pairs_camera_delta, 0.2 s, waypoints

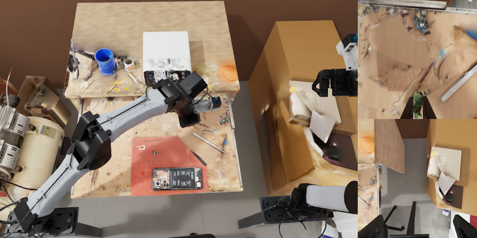R 417 -89 711, -5 0 100, 100 -2 5, 95. L 59 1 944, 37 32 87, 16 90 -40, 14. Camera 885, 3 -44 -90

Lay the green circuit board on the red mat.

R: position x=+0 y=+0 z=+0 | L: position x=+1 y=-4 z=-5 rotation rx=+0.3 ry=+0.6 rz=-0.7 grip=-14
